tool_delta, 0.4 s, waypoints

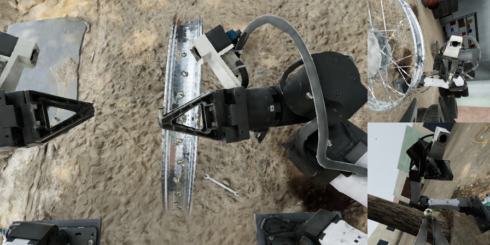R -15 321 115, -98 -6 -17, -13 91 40, 7. L -136 334 134, 93 24 29, 30 -93 -21, 25. Camera 870, 1 94 33, 100 -1 0

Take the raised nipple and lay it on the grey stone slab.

R492491533509495512493 L483541508492499503501
